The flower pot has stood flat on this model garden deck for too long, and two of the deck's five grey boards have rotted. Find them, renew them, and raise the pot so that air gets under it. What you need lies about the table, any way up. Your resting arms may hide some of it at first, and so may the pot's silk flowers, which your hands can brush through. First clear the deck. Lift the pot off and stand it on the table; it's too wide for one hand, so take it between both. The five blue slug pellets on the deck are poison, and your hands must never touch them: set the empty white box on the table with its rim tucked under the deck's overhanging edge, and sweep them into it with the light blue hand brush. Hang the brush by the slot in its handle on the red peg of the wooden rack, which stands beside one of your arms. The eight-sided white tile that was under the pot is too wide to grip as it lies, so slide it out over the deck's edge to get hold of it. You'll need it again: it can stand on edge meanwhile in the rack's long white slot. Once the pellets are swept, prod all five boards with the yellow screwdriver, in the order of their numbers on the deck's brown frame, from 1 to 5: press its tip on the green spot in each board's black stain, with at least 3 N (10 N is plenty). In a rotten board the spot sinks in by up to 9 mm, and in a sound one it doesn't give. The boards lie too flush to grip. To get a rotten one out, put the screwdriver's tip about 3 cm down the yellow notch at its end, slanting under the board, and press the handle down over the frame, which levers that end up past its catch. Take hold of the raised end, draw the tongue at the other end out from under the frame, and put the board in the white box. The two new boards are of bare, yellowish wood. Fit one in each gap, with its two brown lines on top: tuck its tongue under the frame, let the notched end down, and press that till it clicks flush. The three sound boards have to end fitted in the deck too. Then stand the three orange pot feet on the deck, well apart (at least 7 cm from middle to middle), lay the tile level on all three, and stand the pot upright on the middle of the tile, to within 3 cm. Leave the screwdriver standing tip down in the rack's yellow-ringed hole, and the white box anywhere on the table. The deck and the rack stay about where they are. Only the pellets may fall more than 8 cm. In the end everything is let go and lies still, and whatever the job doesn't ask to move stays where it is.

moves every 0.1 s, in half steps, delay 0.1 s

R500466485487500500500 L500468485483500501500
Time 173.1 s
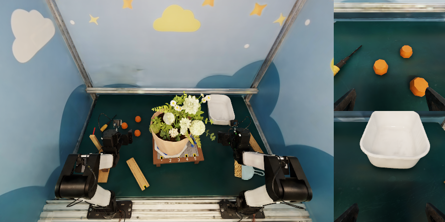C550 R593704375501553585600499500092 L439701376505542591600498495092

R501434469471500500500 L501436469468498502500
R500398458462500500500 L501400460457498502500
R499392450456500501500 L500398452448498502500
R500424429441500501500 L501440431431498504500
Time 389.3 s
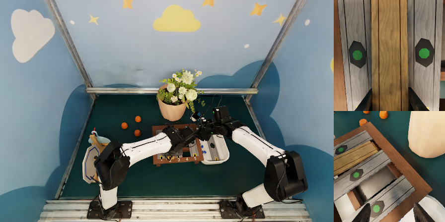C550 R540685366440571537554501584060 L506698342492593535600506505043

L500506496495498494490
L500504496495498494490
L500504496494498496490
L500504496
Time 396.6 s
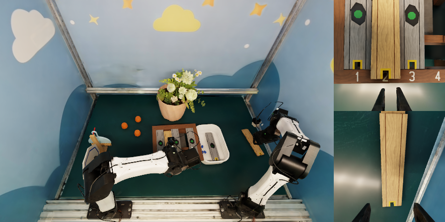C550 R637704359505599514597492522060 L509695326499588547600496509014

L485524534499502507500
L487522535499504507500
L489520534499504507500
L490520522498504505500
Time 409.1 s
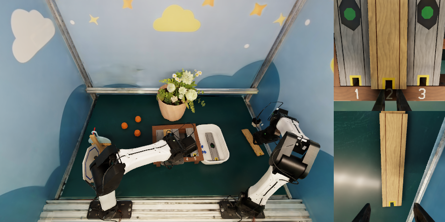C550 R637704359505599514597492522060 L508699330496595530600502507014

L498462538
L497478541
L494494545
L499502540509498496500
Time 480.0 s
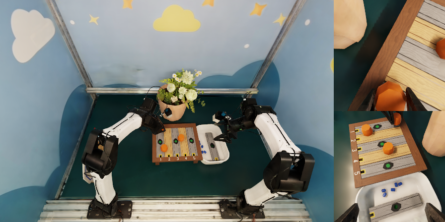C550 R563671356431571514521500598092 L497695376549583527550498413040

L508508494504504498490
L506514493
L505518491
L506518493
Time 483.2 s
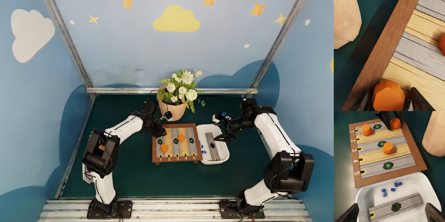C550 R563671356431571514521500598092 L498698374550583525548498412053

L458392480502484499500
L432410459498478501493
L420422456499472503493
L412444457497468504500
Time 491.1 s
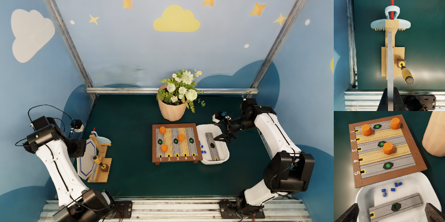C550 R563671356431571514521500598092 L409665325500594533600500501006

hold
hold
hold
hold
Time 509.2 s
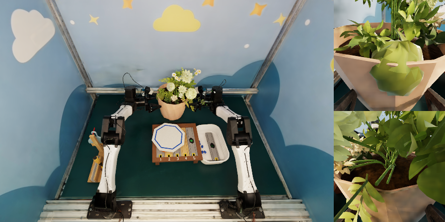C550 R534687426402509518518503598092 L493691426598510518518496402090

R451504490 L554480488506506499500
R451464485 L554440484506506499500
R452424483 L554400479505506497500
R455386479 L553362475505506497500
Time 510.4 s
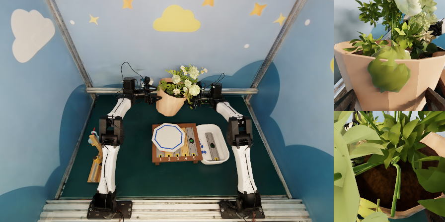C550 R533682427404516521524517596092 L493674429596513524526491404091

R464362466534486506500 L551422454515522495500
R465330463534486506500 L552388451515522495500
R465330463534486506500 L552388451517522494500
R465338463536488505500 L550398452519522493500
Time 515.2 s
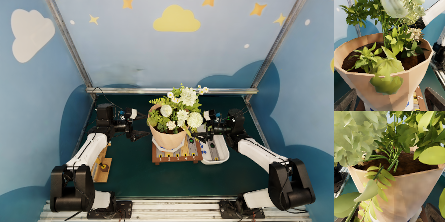C550 R532658355402509516516502599092 L481654354599509514514505401091

R546494503 L454532501484496499500
R541496503 L459528502486496498500
R538498502 L462524500486496498500
R539498504 L462522500485496496500
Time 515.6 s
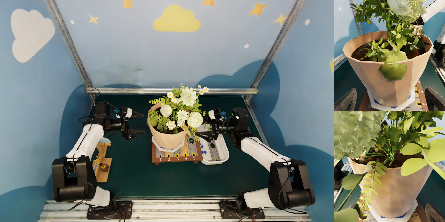C550 R537657355402509515515501599092 L476654356599509514514505401091

R539498504 L464520499485496496500
R539498504 L463518497485496496500
R532500503 L469516495485494496500
R525500502 L474514492484494494500
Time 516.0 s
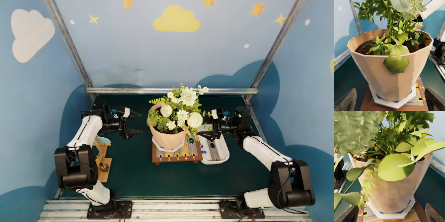C550 R540657356402509515515501599092 L473655357599510513513506401091

R521500501 L479512492484494494500
R521500503 L479512499484494494500
R521500503 L478512506484492494500
R521500503 L479512507484492494500
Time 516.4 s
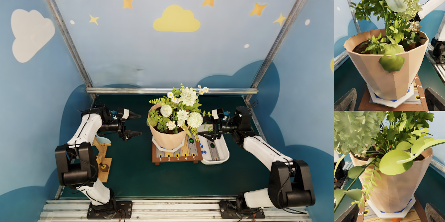C550 R541657356402509515515501599092 L472655356599510512512506401091

R517500503 L483510506485494496500
R509498500 L492510502488496497500
R504500498 L497506499492498497500
hold
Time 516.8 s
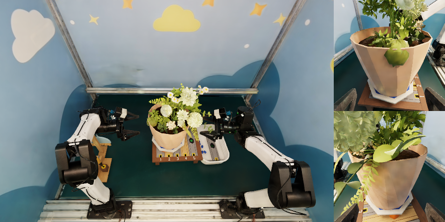C550 R543657356402509517517501599092 L470657357598509515515500401091

hold
hold
hold
hold
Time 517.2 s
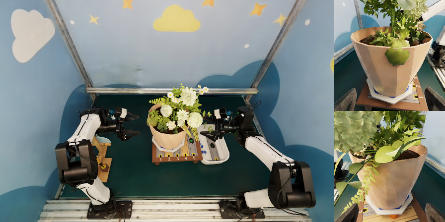C550 R543657356402509517517501599092 L470657357598509515515498401091

L499496498
L499496498
hold
hold
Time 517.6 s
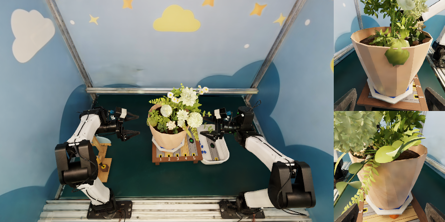C550 R543657356402509517517501599092 L470657357598509515515499401091

hold
R513500494495508494500 L492494493498494505500
R523500487492514488500 L483488488495488509500
R534498484489522481500 L475484483492480515500
R539496484487528477500 L468488488490476520500
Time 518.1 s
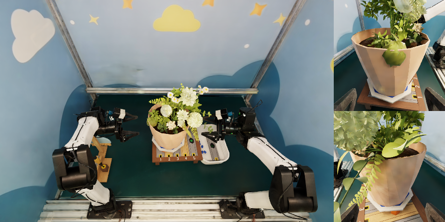C550 R545657355403512520520503598092 L468655354598509519519499402091

R545502483483532473500 L462496489483470525500
R548510480478534471500 L454500491480464527500
R552514478477536469500 L448500489477460531500
R553514475474536468500 L448498487475458532500
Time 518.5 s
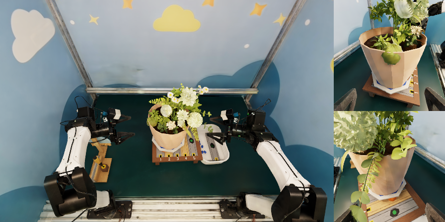C550 R552654351409524534536503593092 L463650350593519532533499406091

R554516475474536468500 L445500486475458532500
R554514475474536468500 L444498484472458531500
R556514474474536468500 L442490485475456532500
R556514474474536468500 L443486482478456533500
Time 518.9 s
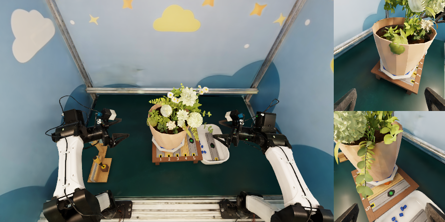C550 R559653348419538545551505586092 L456647346583532546549497413091

R540514481480526476500 L457494489481468525500
R538514482481524478500 L457498489482470522500
R536512483482522480500 L457502493481472520500
R537506485486522480500 L456498492483472521500
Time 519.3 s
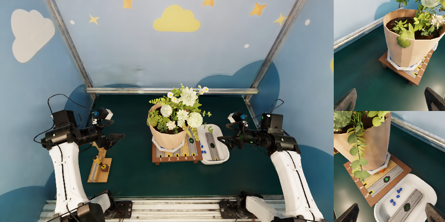C550 R567654344433553552564505577092 L450644342569545557564498423091

R528500489491516485500 L466494494489478518500
R526502490491514486500 L475498498493484514500
R523502493490514487500 L482504504493488510500
R523500493491514486500 L482504508495492509500
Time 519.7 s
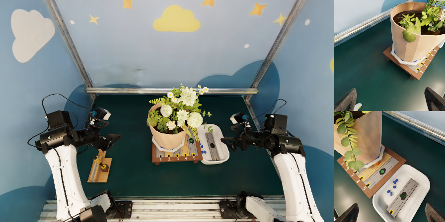C550 R571654342442560555570503571092 L447643340562551560570498429091

R523498492492514488500 L483502510497492508500
R523496492492514488500 L485502511499494507500
R523496492493514490500 L487500510498494505500
R518498496494512492500 L490500511
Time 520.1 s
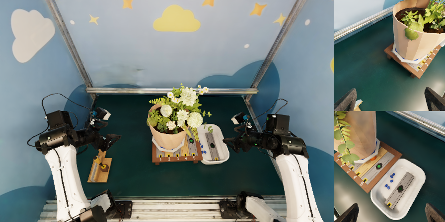C550 R573654341448565556574501567092 L446644340559554560572498431091

R512500497496508495500 L493498510
R507498501496506497500 L496498506
R505496502 L500498504
R505496502
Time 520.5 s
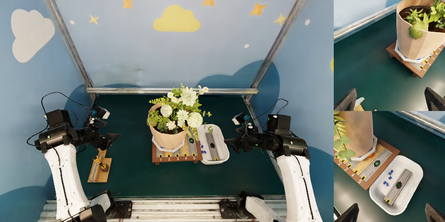C550 R575654340451567556576501565092 L444644341557555561573498432091

R504494503
R504496503
hold
hold
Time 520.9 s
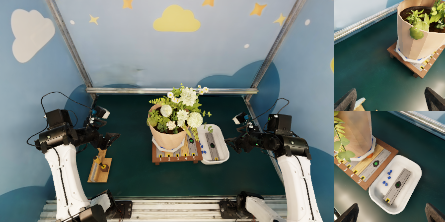C550 R575654340452567557577500564092 L444644341557555561574499432091

hold
hold
hold
hold
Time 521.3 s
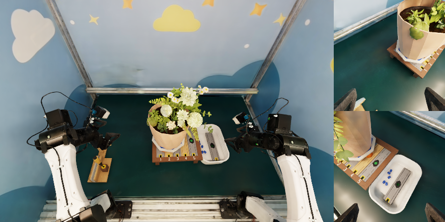C550 R575654340453567557577501564092 L444644341557555561574499432091

hold
hold
hold
hold
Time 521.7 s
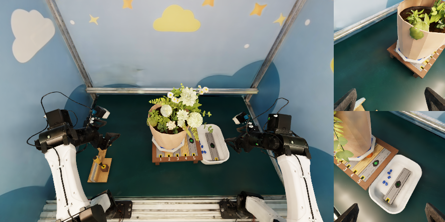C550 R575654340453567557577501564092 L444644341557555561574499432091

hold
hold
hold
hold
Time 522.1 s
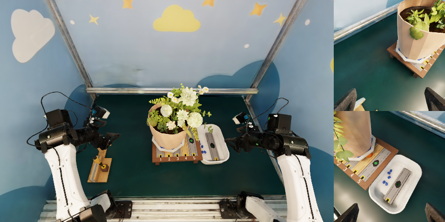C550 R575654340453567557577501564092 L444644341557555561574499432091

hold
hold
hold
hold
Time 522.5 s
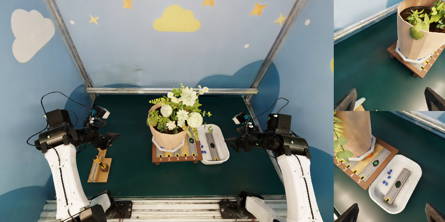C550 R575654340453567557577501564092 L444644341557555561574499432091

done
